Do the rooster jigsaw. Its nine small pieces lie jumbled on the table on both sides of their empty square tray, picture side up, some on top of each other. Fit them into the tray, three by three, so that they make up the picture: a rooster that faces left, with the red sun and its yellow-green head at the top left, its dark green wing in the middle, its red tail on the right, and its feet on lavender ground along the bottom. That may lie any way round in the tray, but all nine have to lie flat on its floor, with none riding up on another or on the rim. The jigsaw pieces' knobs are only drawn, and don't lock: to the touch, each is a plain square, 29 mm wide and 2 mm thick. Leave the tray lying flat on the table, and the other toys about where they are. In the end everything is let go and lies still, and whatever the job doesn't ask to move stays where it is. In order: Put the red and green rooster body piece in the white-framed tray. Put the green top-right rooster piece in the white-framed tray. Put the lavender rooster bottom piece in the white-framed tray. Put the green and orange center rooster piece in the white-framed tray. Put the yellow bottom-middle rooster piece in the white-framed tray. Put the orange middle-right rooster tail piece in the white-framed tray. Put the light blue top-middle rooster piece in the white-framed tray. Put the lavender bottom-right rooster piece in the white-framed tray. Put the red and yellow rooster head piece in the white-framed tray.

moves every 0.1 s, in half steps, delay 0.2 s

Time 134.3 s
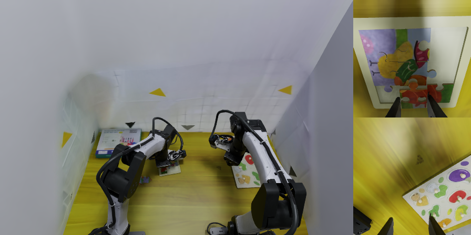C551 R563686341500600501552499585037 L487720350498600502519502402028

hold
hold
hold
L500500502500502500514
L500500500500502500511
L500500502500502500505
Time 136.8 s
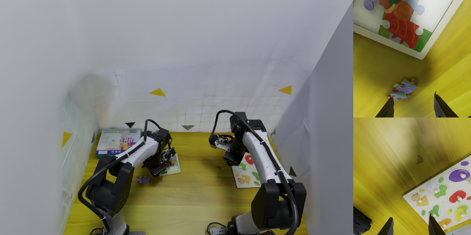C551 R563686341500600501552499585038 L477711334489599489567499426043

L478516498504408526500
L480518498502414528500
L484510505504428524500
L487504513508440521500
L487502513509460513500
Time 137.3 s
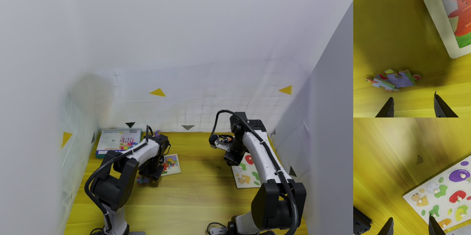C551 R563686341500600501552499585038 L472717330481596478594511468043

L487502511507474509500
L489498511508484505500
L491498509506488504500
L491498507504490504500
L492498505504492504500
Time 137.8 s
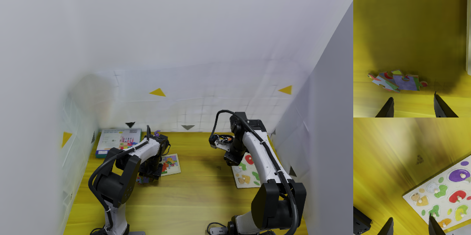C551 R563686341500600501552499585038 L471718331479595476597518485043

L492498505504494504500
L494496505504494502500
L494496505504494502500
L496496504
L500498504
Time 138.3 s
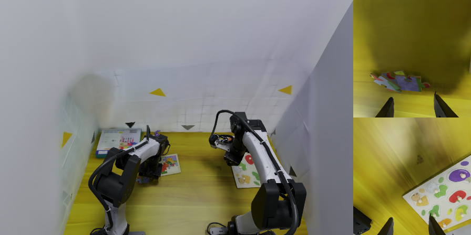C551 R563686341500600501552499585038 L471718331478595476597519488044

hold
hold
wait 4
L478480496501520488500
L457462490502538476500
L457472488511566461500
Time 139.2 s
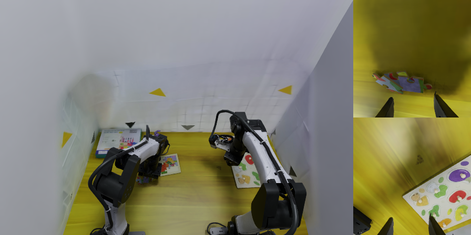C551 R563686341500600501552499585038 L470718332478595477597520489044

L479496490522590450500
L498514482522604452500
L504518472520606458500
L508518477519592465500
L510516481519578471500
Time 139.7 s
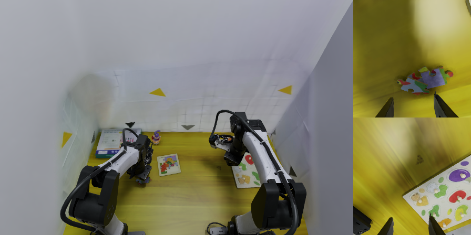C551 R563686341500600501552499585038 L461716333496600499590503456044

L511516483512554479500
L511514483505536484500
L515508485501522488500
L515504487499516492500
L513502489499510492500
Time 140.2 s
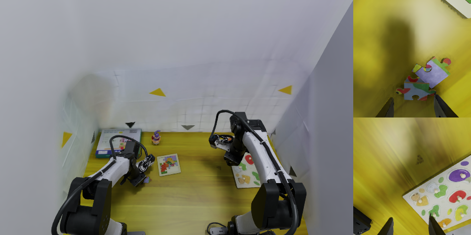C551 R563686341500600501552499585038 L460719331509599508570500428044

L513502489499508492500
L513502489499508492500
L513502489499508492500
L511500491499506494500
L506500495
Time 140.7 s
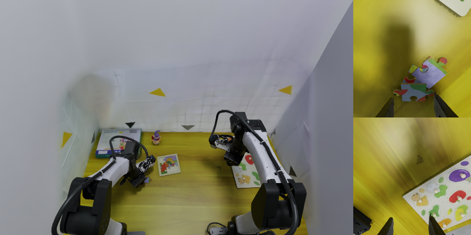C551 R563686341500600501552499585038 L460719331511599508567499426044

L504498496
hold
hold
hold
hold
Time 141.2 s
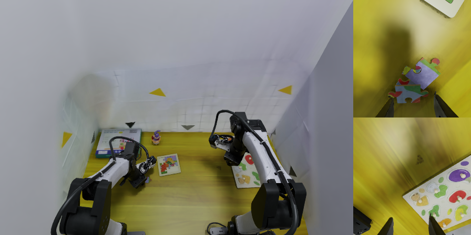C551 R563686341500600501552499585038 L461719330513599507565497424044

L494508501
L488514503
L488518503
L492520501
L496520498
L496518496
L496516496
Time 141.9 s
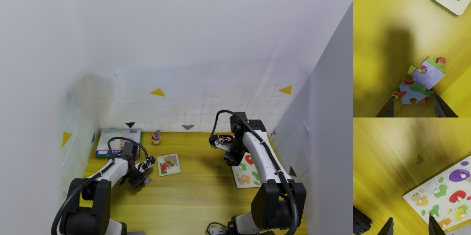C551 R563686341500600501552499585038 L460720331513599509565498424044

L496514498
L498512498
L498512498
L498512498
L498508498
L498504500
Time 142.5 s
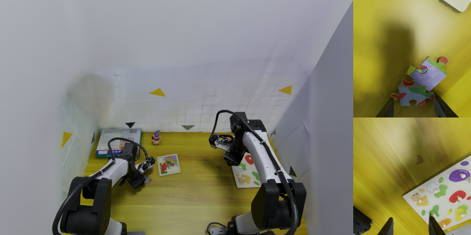C551 R563686341500600501552499585038 L460721330513599508565497424044

hold
hold
L500502500500502500480
L500502500500502500480
L500502498500502500491
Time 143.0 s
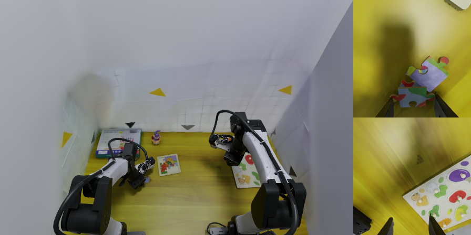C551 R563686341500600501552499585038 L460722330513599507565497424039

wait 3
L500502498498500500506
hold
L503482516506500501500
L503460536512500499500
L517450558510502503500
L531440581505504506500
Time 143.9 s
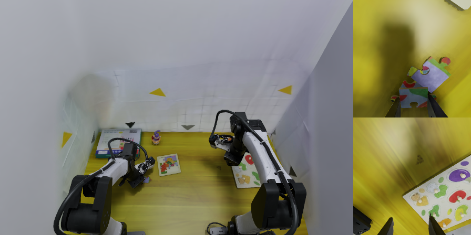C551 R563686341500600501552499585038 L460722330513599508565497424029

L544452600499506510500
L551468605495508516500
L536484577496508518500
L520494548498508518500
L508494525498506518500
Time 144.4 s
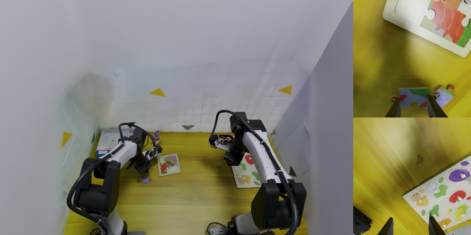C551 R563686341500600501552499585038 L467717345510599502560496420029

L508496523500506518500
L508496523503506514500
L508496523505506512500
L508494523505504510500
L510492523507502507500
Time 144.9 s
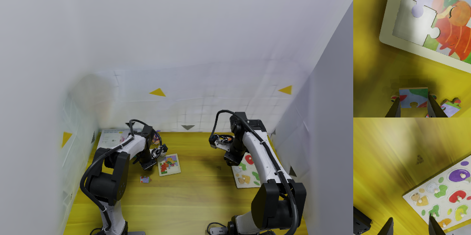C551 R563686341500600501552499585038 L469720347503600496555496417029

L508488523510500505500
L504486520508500505500
L504484518508500505500
L504484518508500505500
L508490519508500505500
L515496517508500505500
L513500515508498503500
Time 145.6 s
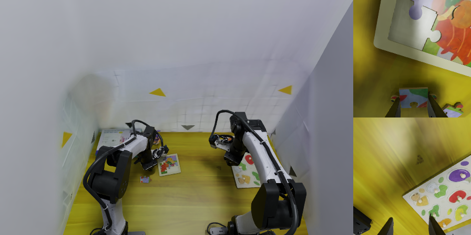C551 R563686341500600501552499585038 L470721347500600495554496416029

L509504515506498503500
L503502510504496502500
L501502506
L501498506
L501498506
